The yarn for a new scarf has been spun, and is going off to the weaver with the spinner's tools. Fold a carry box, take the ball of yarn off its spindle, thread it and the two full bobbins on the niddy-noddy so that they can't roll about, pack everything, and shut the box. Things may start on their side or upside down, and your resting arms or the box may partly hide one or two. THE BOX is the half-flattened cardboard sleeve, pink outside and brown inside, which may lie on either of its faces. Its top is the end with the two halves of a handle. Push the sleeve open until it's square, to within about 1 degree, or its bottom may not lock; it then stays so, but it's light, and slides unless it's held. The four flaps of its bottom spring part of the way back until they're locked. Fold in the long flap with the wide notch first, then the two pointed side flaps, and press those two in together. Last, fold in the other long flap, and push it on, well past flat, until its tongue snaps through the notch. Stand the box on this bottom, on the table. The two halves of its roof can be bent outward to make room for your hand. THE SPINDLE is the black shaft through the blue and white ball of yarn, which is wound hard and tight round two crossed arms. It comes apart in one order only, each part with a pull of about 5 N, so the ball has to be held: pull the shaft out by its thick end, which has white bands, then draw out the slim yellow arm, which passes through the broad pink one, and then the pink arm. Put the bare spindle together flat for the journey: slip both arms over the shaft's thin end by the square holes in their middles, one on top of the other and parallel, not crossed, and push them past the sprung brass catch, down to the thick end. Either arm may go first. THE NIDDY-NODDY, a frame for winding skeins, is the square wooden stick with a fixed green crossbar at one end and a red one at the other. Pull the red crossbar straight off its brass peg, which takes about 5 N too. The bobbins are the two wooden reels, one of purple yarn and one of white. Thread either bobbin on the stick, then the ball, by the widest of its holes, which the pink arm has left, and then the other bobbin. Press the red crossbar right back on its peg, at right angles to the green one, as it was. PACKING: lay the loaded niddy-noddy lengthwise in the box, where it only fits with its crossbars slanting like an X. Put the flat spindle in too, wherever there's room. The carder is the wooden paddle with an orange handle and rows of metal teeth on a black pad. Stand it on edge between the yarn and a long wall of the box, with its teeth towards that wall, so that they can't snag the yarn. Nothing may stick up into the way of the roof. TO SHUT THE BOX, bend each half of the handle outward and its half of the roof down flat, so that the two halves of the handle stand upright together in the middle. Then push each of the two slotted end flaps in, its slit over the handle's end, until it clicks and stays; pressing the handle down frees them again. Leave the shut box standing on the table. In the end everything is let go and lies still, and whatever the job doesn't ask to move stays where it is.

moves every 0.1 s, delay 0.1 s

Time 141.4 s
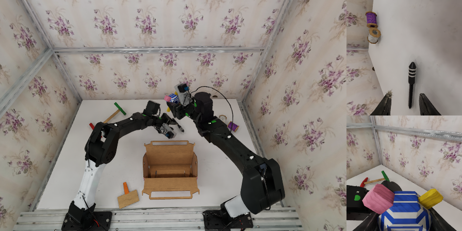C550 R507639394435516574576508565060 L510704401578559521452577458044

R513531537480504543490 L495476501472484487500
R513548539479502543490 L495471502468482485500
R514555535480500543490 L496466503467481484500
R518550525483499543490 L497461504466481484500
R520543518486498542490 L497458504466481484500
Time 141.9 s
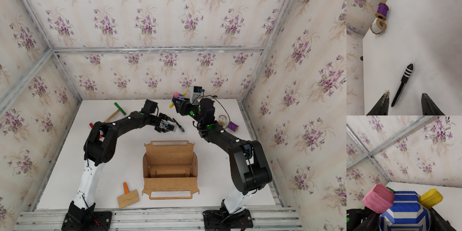C550 R514657409436504577564558550060 L508701402581557517475558422044

R520535508489497539490 L497456503466482484500
R520530501491496536490 L496457502465482484500
R513518496495496525490 L496458501465483484500
R507507494498496516490 L496457501465483485500
R502500494501497508490 L495456501465484485500
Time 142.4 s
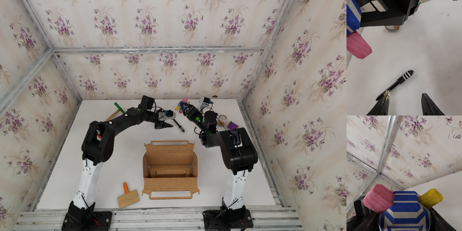C550 R520668413437490577537583541060 L506694403585551513503519402044

R501502494501498505490 L495455501465484485500
R502509496 L495454501465485486500
R502513497497499501490 L494454501464485486500
R502515498497500500490 L494454501464486487500
R502515499496500500490 L493456499464486487500
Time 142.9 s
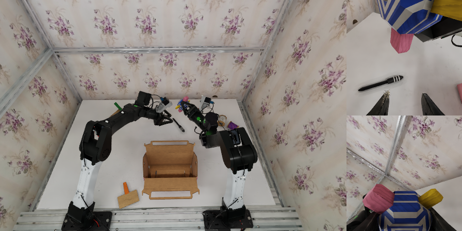C550 R520666411436485575532584544060 L505686403589545509524472407044

R502510500 L493457499464487488500
R501504501 L493457498464487488500
L493456499464488488500
L492455498464488488500
L491455498464489489500
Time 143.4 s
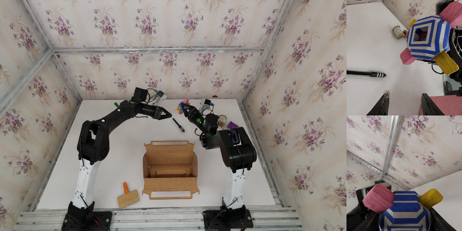C550 R520669411436487576532585542060 L502679403592539505534429438044

L491454497465489489500
L491453497465490490500
L490454496465491490500
L490454496464491490500
L489456496464492491500
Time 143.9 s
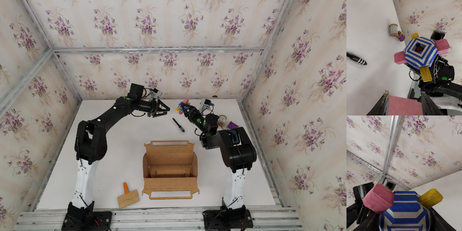C550 R520669411436487576532585542060 L500671403594533502533407484044

L492462496475495493500
L495468497487497494500
L497476497495499496500
L498480497500500497500
L497481498503501497500
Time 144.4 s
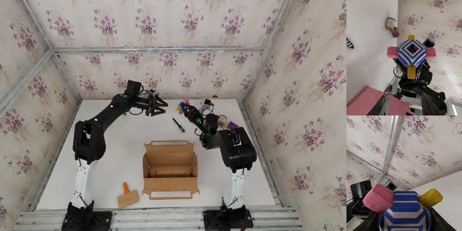C550 R520669411436487576532585542060 L498666403596529500529405510044

L498481498505501497500
L498482498505501498500
L498485499505500498500
L498491501504500499500
L499497502
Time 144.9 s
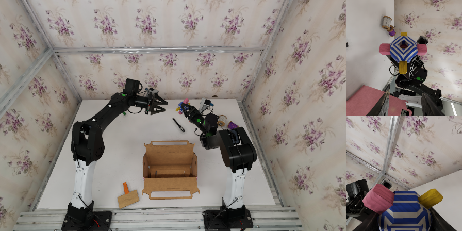C550 R520669411436487576532585542060 L498661402596527500527404507044

L500503502
L501504502
L501504502
L501504502
L501504502
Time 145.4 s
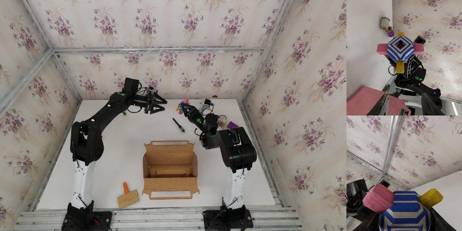C550 R520669411436487576532585542060 L497660402596527500527404506044

L501504501
L501504501
L501504501
L501504501
L501504501
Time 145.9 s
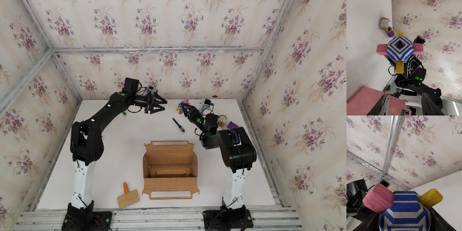C550 R520668411436487576532585542060 L497660402596527500527404505044

L501504501
L501504501
L501504501
L500504501
L500504501
L514510502498501501500
L524515503
L529518505497501501500
L524514500496501501500
L521507500
L517502501
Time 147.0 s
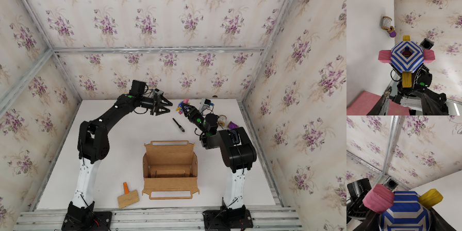C550 R520668411436487576532585542060 L505666403596528498528404506044

L516500502
L513502501
L513504500
L511504501
L511503501
